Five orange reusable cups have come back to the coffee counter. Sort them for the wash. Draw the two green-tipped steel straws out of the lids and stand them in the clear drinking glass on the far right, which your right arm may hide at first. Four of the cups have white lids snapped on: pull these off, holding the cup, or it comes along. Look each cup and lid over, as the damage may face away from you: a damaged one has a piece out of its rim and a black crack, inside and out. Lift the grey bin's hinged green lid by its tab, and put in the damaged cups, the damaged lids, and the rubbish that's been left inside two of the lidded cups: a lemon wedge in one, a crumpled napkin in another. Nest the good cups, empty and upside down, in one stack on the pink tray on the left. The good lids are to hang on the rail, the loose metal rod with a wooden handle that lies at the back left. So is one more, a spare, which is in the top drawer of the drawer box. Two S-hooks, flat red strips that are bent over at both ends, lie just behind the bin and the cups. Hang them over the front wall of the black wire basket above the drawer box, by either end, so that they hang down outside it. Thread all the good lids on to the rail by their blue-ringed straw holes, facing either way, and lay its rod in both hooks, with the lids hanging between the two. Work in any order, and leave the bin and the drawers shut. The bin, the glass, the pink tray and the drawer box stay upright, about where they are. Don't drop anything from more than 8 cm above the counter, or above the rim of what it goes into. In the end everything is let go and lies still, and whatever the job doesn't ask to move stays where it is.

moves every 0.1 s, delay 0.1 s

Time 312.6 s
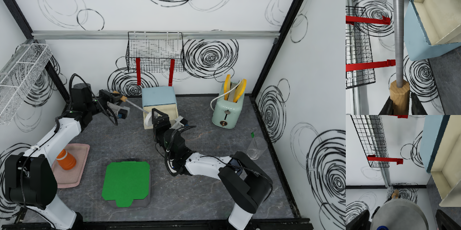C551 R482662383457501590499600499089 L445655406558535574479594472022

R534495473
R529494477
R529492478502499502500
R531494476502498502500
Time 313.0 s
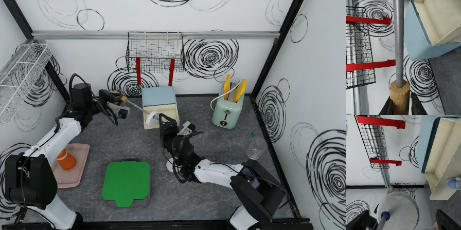C551 R490662377457502590500600498089 L445655406558535574479594472022

R529497477
R527497479502498499500
R524500481501497497500
R523512481499495490500
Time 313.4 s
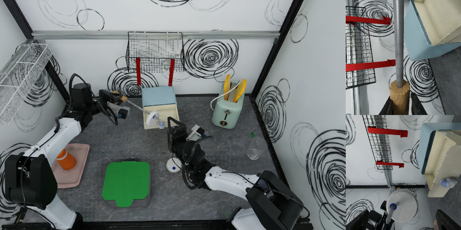C551 R499661371458500591499600499089 L445655406558535574479594472022

R521518483499493484500
R518524485498491478500
R517530484497490474500
R517532483496489472500
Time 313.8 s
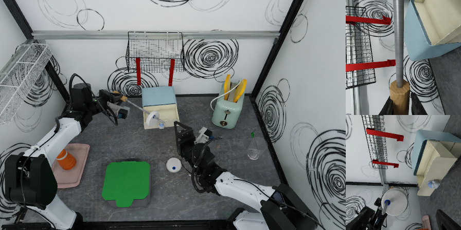C551 R506664368455507589512599498089 L445655406558535574479594472022

R517533482496488471500
R516534482496488471500
R516536481495488471500
R516537480495488470500
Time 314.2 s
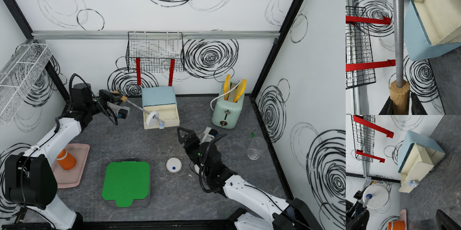C551 R512671365453522585537593497089 L445655406558535574479594472022

R517537480495488470500
R518535481495488471500
R518534482495488471500
R519532482496488472500
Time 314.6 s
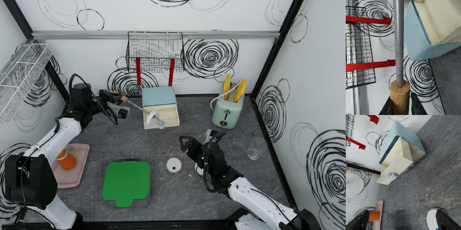C551 R518680361454539580561579496089 L445655406558535574479594472022

R518528483497488472500
R518524484498488473500
R518523485498489473500
R519521486498489473500
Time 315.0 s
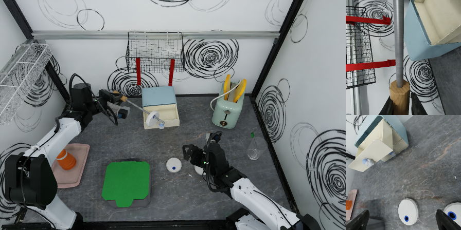C551 R523689357460556573581559499089 L445655406558535574479594472022

R520519487499489474500
R522518488499490474500
R522517489500490474500
R516511492501493481500
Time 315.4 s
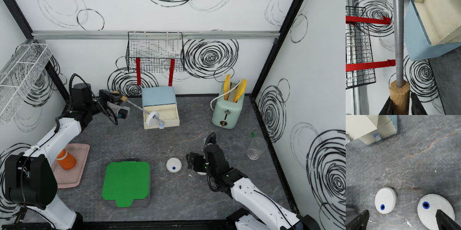C551 R529697353469568567593536506089 L445655406558535574479594472022

R515511493501494483500
R514511493500494484500
R514513492500494485500
R511511493500496489500
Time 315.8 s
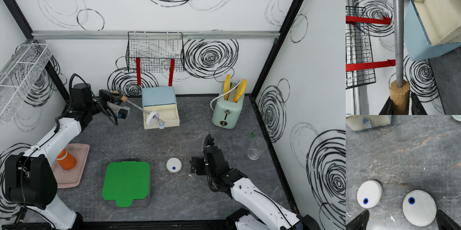C551 R533700351478573565597519512089 L445655406558535574479594472022

R510511493499497490500
R510512492499497491500
R510514492498497491500
R508514492498497492500
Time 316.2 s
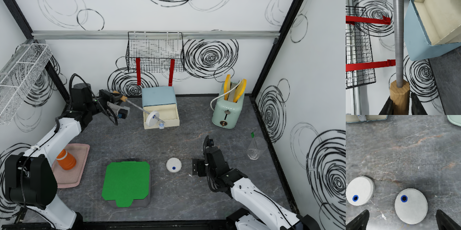C551 R535701351483574565598510514089 L445655406558535574479594472022

R508514492498497492500
R508514491498497492500
R507513491498497493500
R505511492499498495500
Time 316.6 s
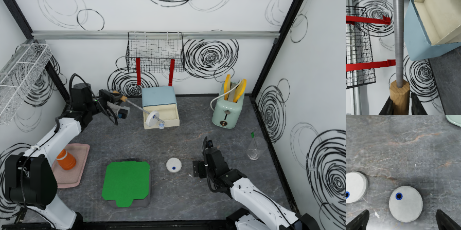C551 R537703350487576564599504516089 L445655406558535574479594472022

R504510493499498497500
R503509494
R502507495
R502506495
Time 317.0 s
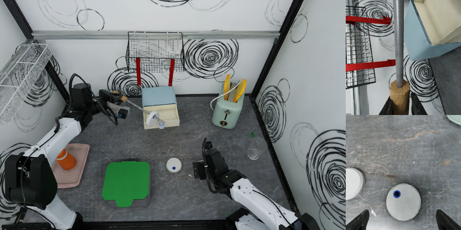C551 R538704349488576563598501517089 L445655406558535574479594472022

R502506495
R502506495
R502506495
R502506495
R501504497
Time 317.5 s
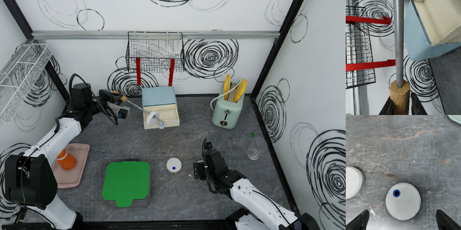C551 R538705348489577563598500518089 L445655406558535574479594472022

hold
hold
R499498501
R499498501
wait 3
R499506506
R498513511
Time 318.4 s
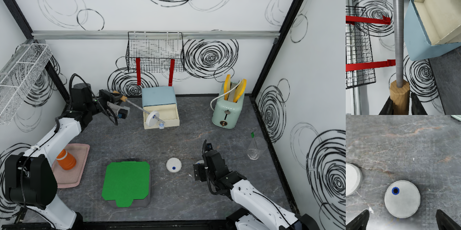C551 R539706348489577563598500518089 L445655406558535574479594472022

R496520514
R496520515
R496512514502500502500
R495508512503500503500
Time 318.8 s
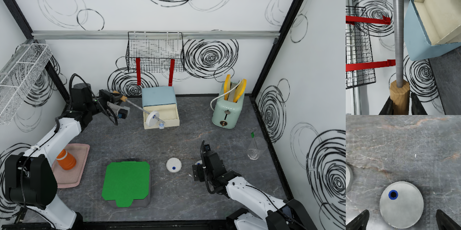C551 R538713350490579560598499518089 L445655406558535574479594472022

R496507509503500503500
R497509506
R498509505
R498507505
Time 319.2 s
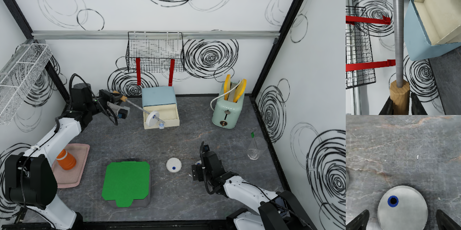C551 R538716351489578562598500519089 L445655406558535574479594472022

R499507504
R499508503
R499508503
R499506503
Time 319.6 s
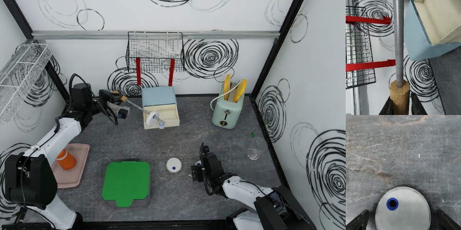C551 R538719352488578562598500519089 L445655406558535574479594472022

R499503503
R500502502
R500502502
R500502501
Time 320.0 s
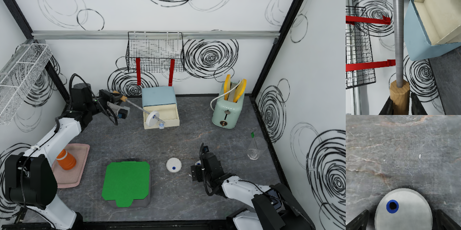C551 R537719352488577563598500519089 L445655406558535574479594472022

R500503500
R500503500
R500503500
R500502500
R500502500
R500502500
R500502500
R500502500
R500502500500501500471
R500502500500501500471
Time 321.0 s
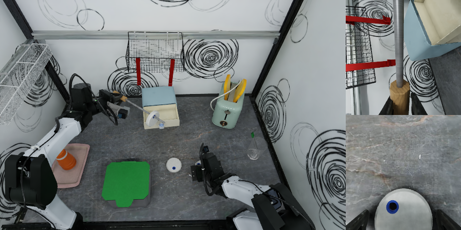C551 R537719352488577563598500519083 L445655406558535574479594472022

R500502500500501500484
R501502500500501500487
R501502500499501500487
R501502500499501500487
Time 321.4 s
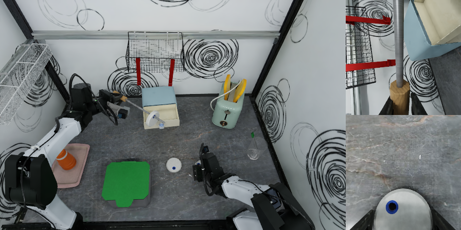C551 R537719353488577563598501519074 L445655406558535574479594472022

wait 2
R501493500
R501483500
R499467500499501501490
R496452502501501503490
R491452502502503508490
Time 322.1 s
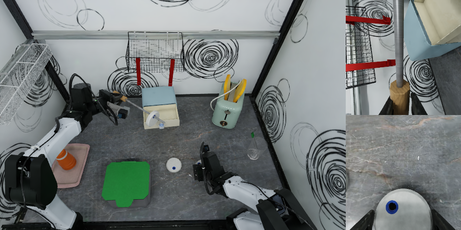C551 R537714353487576563598501519074 L445655406558535574479594472022

R489463498500505511490
R486477495499507515490
R481480496500508519490
R477477500503509524490
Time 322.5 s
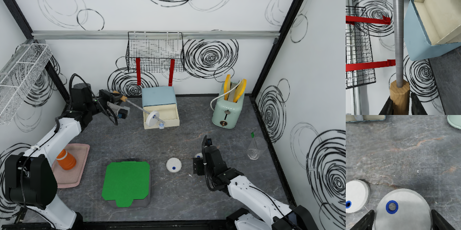C551 R534704353483573567598510514074 L445655406558535574479594472022

R476474503505510526490
R476472505506511528490
R476473506507511528490
R477474505507511528490
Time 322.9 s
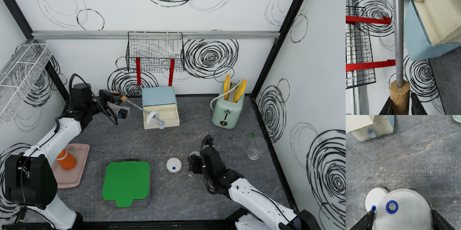C551 R528698353474566570595531506074 L445655406558535574479594472022

R477475505508512528490
R479473506508513529490
R480471508509513529490
R482469509509514529490
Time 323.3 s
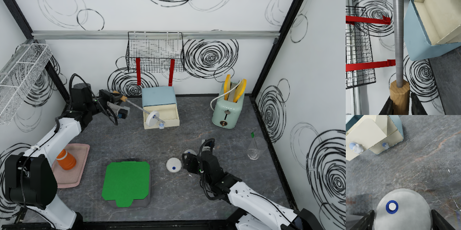C551 R521695353465556575585553500074 L445655406558535574479594472022

R481468509510514529490
R482469508509514529490
R483471508509514529490
R485470508509514529490
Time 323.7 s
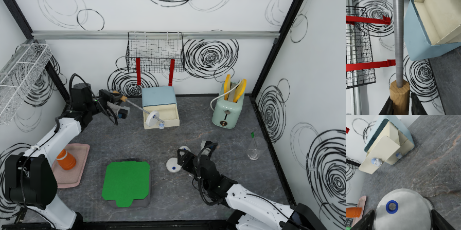C551 R514689354461542582569572495074 L445655406558535574479594472022

R485469508509514530490
R485468508509514530490
R485468507509515531490
R485468507509515531490
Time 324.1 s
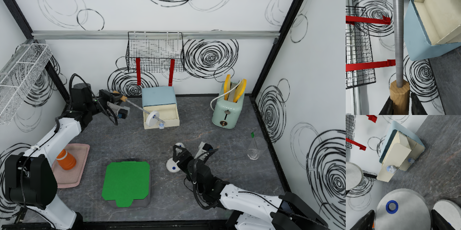C551 R508684355462528588549587494074 L445655406558535574479594472022

R486466507509515531490
R486463507509514531490
R485459507510514532490
R486459507510512529490
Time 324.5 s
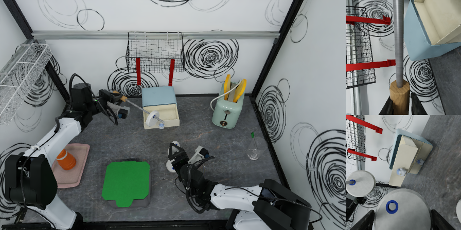C551 R503681355467516593528596493074 L445655406558535574479594472022

R489463506508511526490
R493468505507509522490
R493472504506508519490
R495479503504506513490
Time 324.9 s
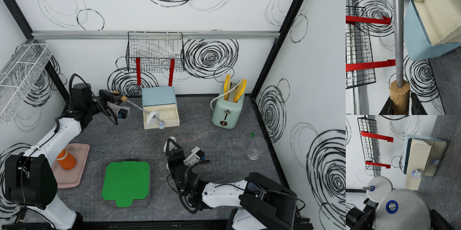C551 R499674357473504596508600498074 L445655406558535574479594472022

R496483501503504509490
R498486501502502507490
R497489501502501505490
R496490500502500504490
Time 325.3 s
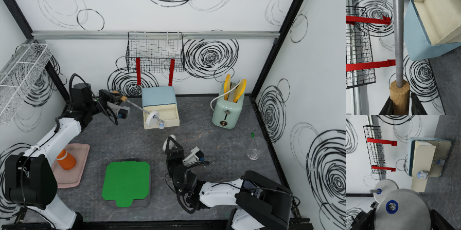C551 R499672357476501597501600499074 L445655406558535574479594472022

R496490500502500503490
R496492500501501503490
R496493500
R496493501
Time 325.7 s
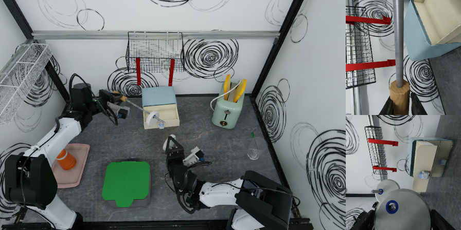C551 R499671357476500597500600500074 L445655406558535574479594472022

R496493501
R496492501
R495493501
R495493501
R496493501
R496493501
R496492501
R496485506501501502490
R496477511501503502490
R495467517501505502490
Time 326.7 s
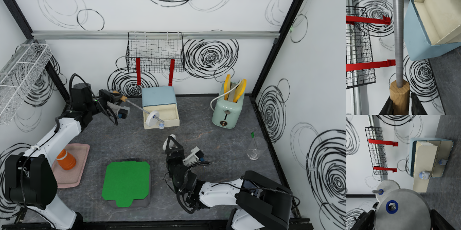C551 R499670358477500597500600500074 L445655406558535574479594472022

R497462520501506501490
R497469518500505501490
R496480513500504499490
R495490509499503498490
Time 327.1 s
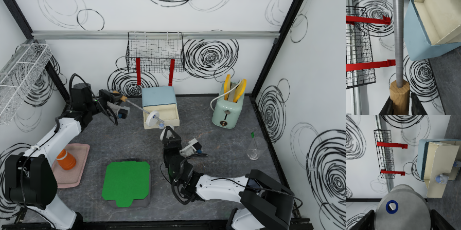C551 R497661363481497598496600502074 L445655406558535574479594472022

R496494507499502498490
R495497508
R494498508
R492497509
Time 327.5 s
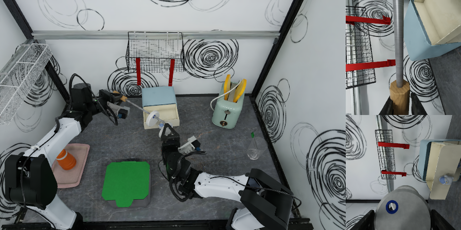C551 R495660365482498598497600502074 L445655406558535574479594472022

R492496508
R495495506
R497495505
R498496504
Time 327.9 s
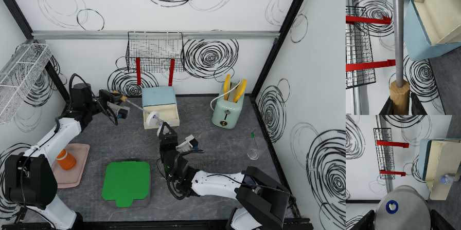C551 R494660366482498598498600501074 L445655406558535574479594472022

R498496504
R498496503
R498495503
R498495503
R498496503
R498495503
R498495503
R498495503
R498495503
R498495503
R498496503
R499499502
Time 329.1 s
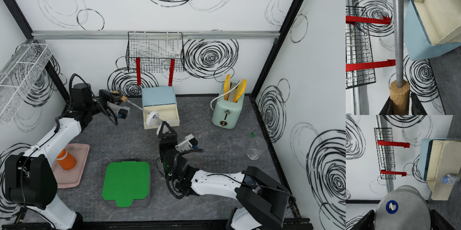C551 R493659366483498598497600501074 L445655406558535574479594472022

hold
hold
hold
hold
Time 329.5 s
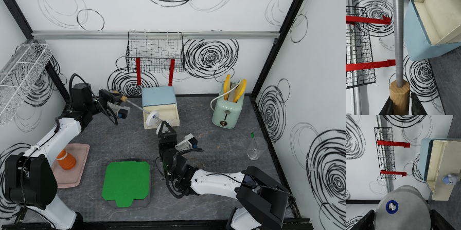C551 R493659367483498598498600501074 L445655406558535574479594472022

hold
L504500498500501500490
L507500497
L510499496500503500490
L513500495500503500490
L511500496
L510500496
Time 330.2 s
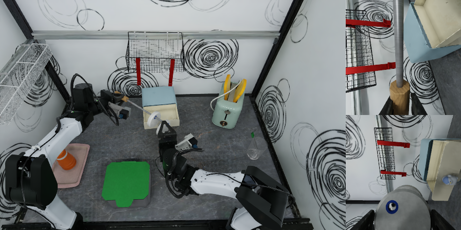C551 R493659367483499599498600501074 L447655405559535573478594473022

L509500496501502500490
L509500497
L510500496500502500490
L510499496501503500490
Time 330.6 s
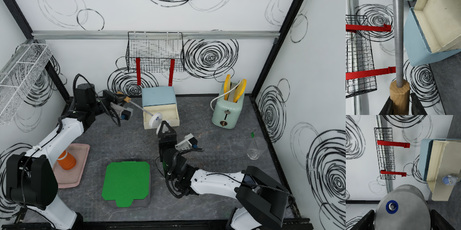C551 R493659367483499599498600501074 L450655405560535572478594473022

L508499497
L505499498
L504499498
L504499498
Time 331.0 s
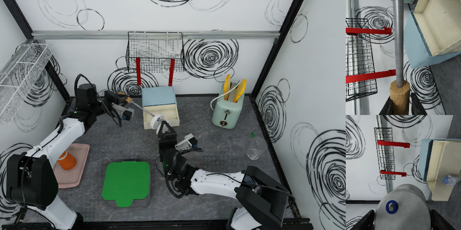C551 R493659367483499599498600501074 L451655404561535571477594473022

L504499498
L504499498
L504499498
L504499498
L503499499
L502499499
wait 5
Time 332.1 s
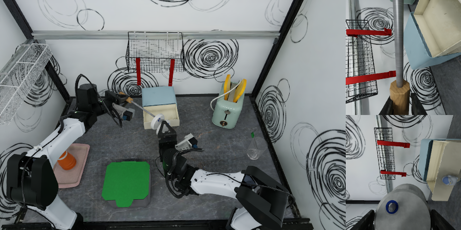C551 R493659367483499599498600501074 L452655404562535571477594474022

R495500504
R490500509
R485499513
R484499514
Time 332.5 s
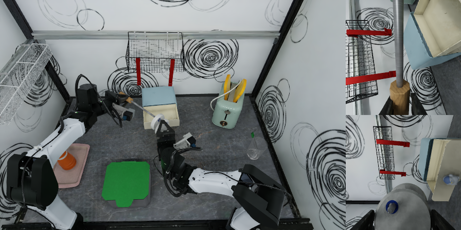C551 R491659368483499599499600501074 L452655404562534571477594474022

R488499510
R490499508
R492499507
R492499508
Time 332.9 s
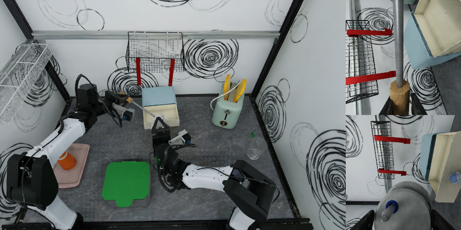C551 R487659372484499599498600501074 L452655404562534571477594475022

R493499507
R494500506
R494500506
R494500506
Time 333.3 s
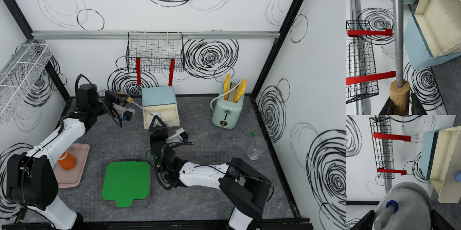C551 R485659374484499599498600501074 L452654404562534571477594475022

R495500506
R497500504
R498500503
hold
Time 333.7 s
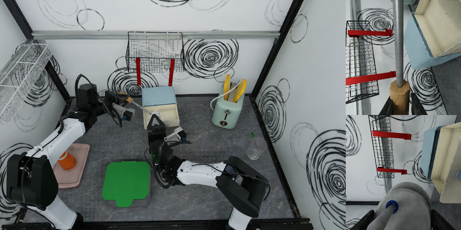C551 R483659375484498599498600501074 L452654404562534571477594475022

hold
hold
hold
hold
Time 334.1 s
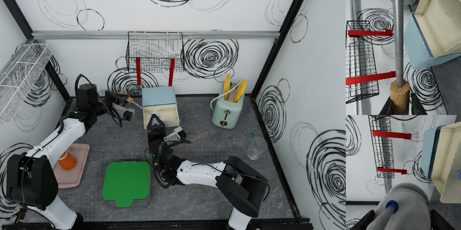C551 R483659375484499599498600501074 L452654404562534571477594475022

hold
hold
hold
hold
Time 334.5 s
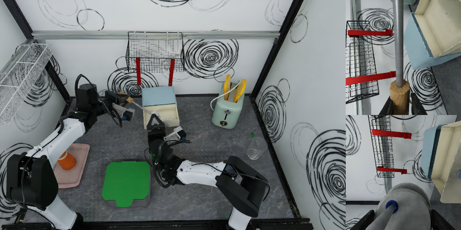C551 R483659375483499599498600501074 L452654404562534571477594475022

R501500500500500500517
R501500500500500500517
R501500500500500501513
R499500498
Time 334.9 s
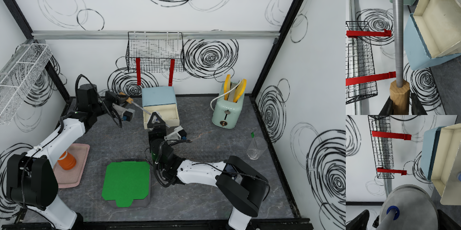C551 R484659376484499599498600501089 L452655403562535570477594474022

R497500497 L499498501
R497500497 L499498501
R497500497 L499498501
R497500497 L499498502
R503500491 L499497502
R509501485 L499497502
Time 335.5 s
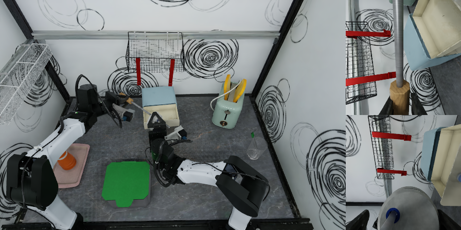C551 R484659376484499599498600501089 L452655403562535570477594473022

R521501476 L499497502
R531499469 L499497502
R525493473 L499497502
R526493473502499503500 L499497502
